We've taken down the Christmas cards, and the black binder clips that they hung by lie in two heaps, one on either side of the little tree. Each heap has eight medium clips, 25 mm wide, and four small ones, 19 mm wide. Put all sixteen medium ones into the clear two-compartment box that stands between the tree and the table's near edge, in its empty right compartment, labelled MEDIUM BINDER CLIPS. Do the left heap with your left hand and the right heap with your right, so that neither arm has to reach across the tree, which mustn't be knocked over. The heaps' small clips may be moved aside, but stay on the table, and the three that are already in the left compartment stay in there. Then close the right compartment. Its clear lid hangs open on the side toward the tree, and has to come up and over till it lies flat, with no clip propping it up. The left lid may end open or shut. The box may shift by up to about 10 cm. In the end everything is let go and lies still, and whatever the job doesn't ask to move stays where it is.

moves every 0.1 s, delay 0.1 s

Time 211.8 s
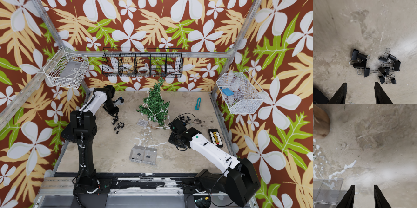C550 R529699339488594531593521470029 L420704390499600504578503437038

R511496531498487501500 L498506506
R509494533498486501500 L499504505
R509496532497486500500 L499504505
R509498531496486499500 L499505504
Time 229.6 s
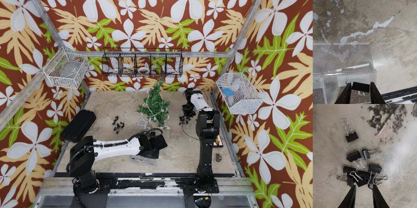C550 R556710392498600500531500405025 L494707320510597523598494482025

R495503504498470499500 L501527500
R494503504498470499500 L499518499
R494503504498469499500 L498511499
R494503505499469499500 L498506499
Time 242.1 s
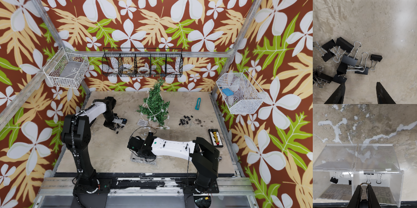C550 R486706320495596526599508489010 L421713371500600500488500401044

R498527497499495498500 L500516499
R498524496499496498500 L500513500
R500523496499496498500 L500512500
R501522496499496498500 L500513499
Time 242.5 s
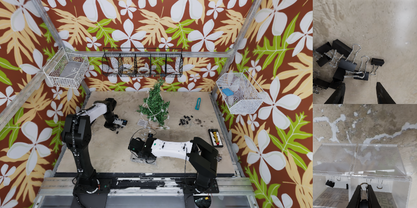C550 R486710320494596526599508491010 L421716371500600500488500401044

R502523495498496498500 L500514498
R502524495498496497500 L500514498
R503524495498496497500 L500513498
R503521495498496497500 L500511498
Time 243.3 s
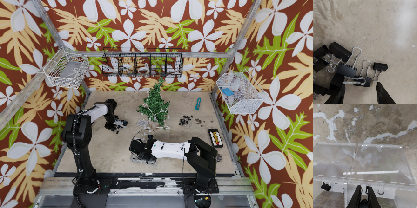C550 R486713320493596527599509493010 L421719371500600500487500401044

R503515495498497497500 L500506498
R503513495498498497500 L500503499
R501508496
R499503497
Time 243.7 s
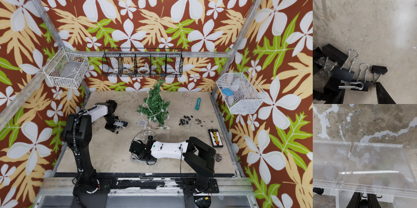C550 R487717320495597525600506494010 L421720371500600499487499401044

R499501498
R500501498
hold
hold
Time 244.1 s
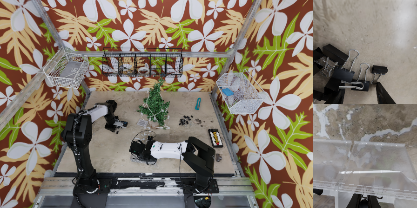C550 R487717319495597525600506495010 L421720371500600500486500401044

hold
hold
hold
R500500500500500500514 L500500500500501500468
R500500500500500500507 L500500500500501500468
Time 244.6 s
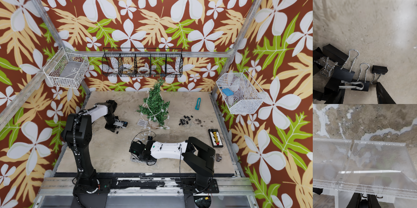C550 R487717319495597525600506495012 L421720371500600500486500401036

L500500500500500500483
L500500500500500500487
L500500500500500500487
L500500500500500500487
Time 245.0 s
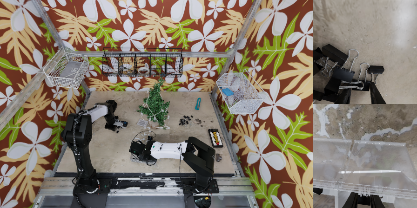C550 R487717319495597525600506495018 L421720371500600500486500401025

hold
R505491499 L500491498
R511482497 L499481496
R513469497 L499477495
R514461496 L499473496
R513461497 L500470499503500500490
R510466499 L500470502504500500490
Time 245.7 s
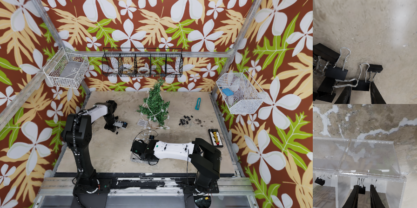C550 R490711318495597525600507495018 L421719368499600496486496401025

R508470500 L500472503504500500490
R506476500 L500476503504500500490
R504481501 L500476502504500500490
R502485502 L500474502504500500490
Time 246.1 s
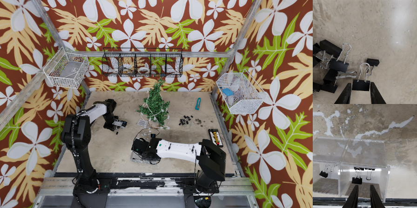C550 R492705317496597525600506495018 L421716368499600496486496401025

R500487502 L500473502504500500490
R499487503 L500472502504500500490
R498489502 L500473502504500500490
R499493502 L500473501504500500490
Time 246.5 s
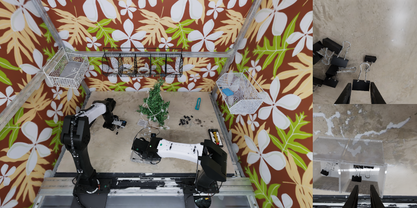C550 R492703317495597525600506496018 L421713367499600496486496401025

R500498501 L500476502504500500490
L500479502504500500490
L500481503504500500490
L500482504504500500490
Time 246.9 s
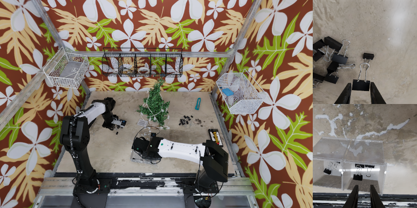C550 R492702317494597525600507496018 L421711367499600496486496401025

L500482504504500500490
L501482504504500500490
L500485504504500500490
L500490502
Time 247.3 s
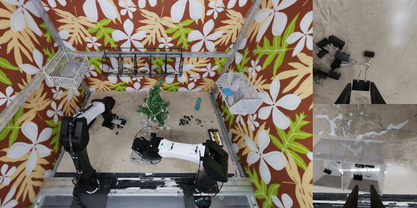C550 R492702317494597525600507496018 L421708368500600498486498401025

L500497500
hold
hold
hold
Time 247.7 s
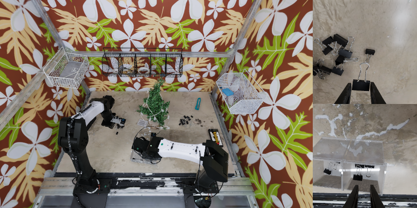C550 R492701317494597525600507496018 L421706368500600500486500401025

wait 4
R512500499 L500492498
R524500498 L500482496
R536501497 L505477487500497501490
R541501496 L509474479501494501490
R539503498 L514479470500488502490
R539504499 L517488464499484502490
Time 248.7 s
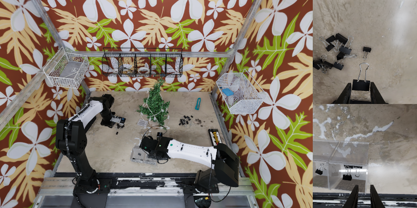C550 R502700318493596526599509494018 L422699365499600502489502401025

R539506501 L518497463497479503490
R539506503499498498500 L517501464497477504490
R538506505498496498500 L518501466498475504490
R537506507497495497500 L518501467499474504490
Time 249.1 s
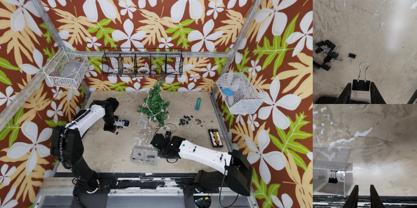C550 R514700320493596526599509493018 L429697354497600500504501400025

R535507509496493497500 L518500468499474504490
R534508509496492497500 L518500469499473504490
R532509511495490497504 L519501469498473504490
R529508513494489497500 L520502469498473504490
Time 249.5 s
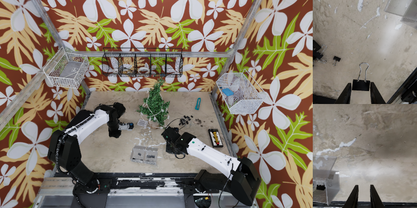C550 R525700326494597525599508493018 L437696344494600499524500403025

R525508516494487497508 L520502469498473505490
R522508517493487497506 L521501470498473505490
R518505521494486498500 L521501470498472505490
R515502525495486499500 L521501471498472504490
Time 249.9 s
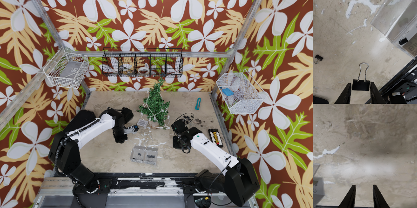C550 R535702333496598519600505498026 L446696335491600496544500410025

R515502526495486499500 L522501471498472504490
R514503526495487499500 L524501472497472503490
R514504526494488499500 L526501472497472503490
R514503525494488499500 L527501474496472503490
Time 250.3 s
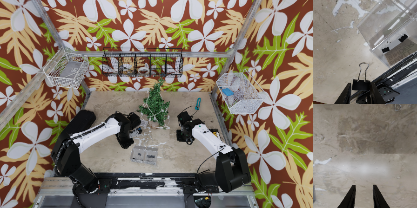C550 R542703343496599515600503506026 L454696326490599493562501422025

R514504526494488499500 L529502476496473503490
R514504525494488499500 L530503477495473504490
R513505524494489499500 L530504479495473504490
R513505524493489499500 L531504480495473504490
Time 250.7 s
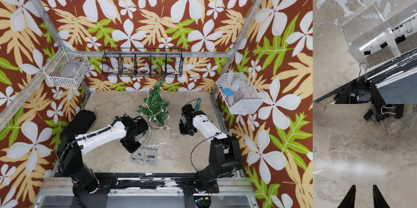C550 R547703354497599512599501514026 L464695319491599489578501437025

R511507524493490499500 L532504482495473504490
R510508525493490499500 L533504484494473504490
R509510524492490499500 L535504488494473504490
R509511524492490498500 L535504491494473504490
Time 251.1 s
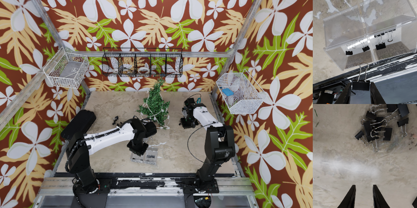C550 R552704366498600508598500521026 L475695314493598484590499456025

R508514520492491498500 L533506494495475504490
R506517514492491498500 L528507496495478504490
R504517508492492498500 L522508497495481505490
R503514502493494498500 L513507497495486505490
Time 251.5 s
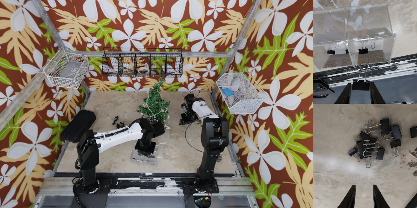C550 R554707375499600505596500529026 L486695313497598480597498477025

R502510498494496498500 L509510497496489504490
R502507495495498499500 L507511496496490504490
R501506495495499499500 L508513497496491504490
R501507494496499499500 L510513498497492503490
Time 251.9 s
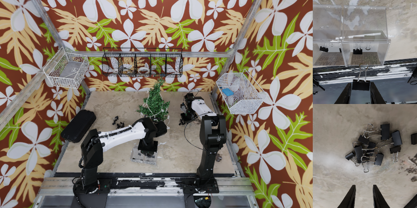C550 R554708377500600503594499533026 L489696313498597477599499487025

R501507494495499499500 L510513499497492503490
R501508494495499500500 L511512500498493502490
R501508494495499500500 L512513500498493501490
R500507495496500500500 L510512500498494501490
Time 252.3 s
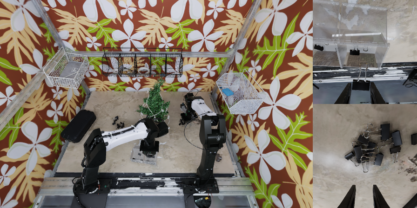C550 R555709377501600501594499534026 L491697313498597476600500494025

R500503497 L507510499498496502490
L505509499498497502490
L504509500
L503508499
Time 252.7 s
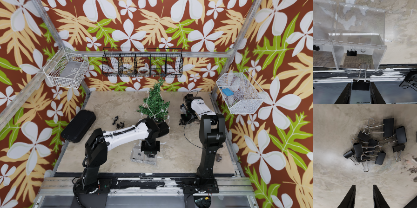C550 R555710375501600498594500534026 L493698313499597475600500497025

L503508499
L503507499
L502504499
L502501500
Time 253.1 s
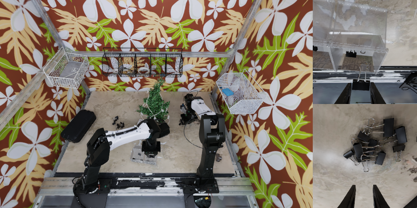C550 R555710375501600498594500534026 L493700313498596474600502498025

hold
hold
hold
hold
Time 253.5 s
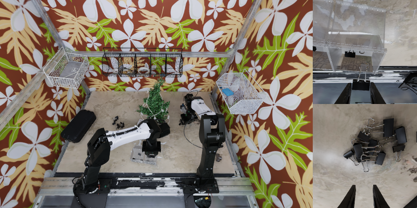C550 R555710376501600498594500534026 L494700313498596474600502499025

R500510503 L500509499
R500520506 L501517499
R500527505 L501524498
R500529504 L499528497500501501490
R501520501 L499521497
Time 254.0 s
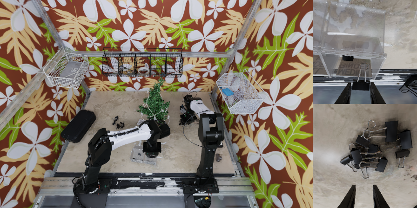C550 R555715376501600497594500534026 L494704313498597474600501498025

R500516501 L499518498
R500513501 L500516499
R500514499 L498517498
R501513498 L497515498
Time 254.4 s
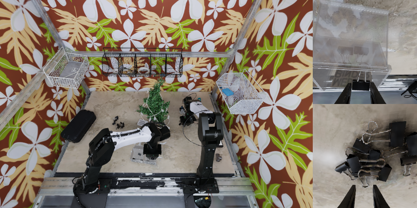C550 R555719377501600498594500534026 L495709312499597474600501498025

R501510498 L497514498
R500507498 L497513498
R500505498 L496513498
R500505498 L495514497
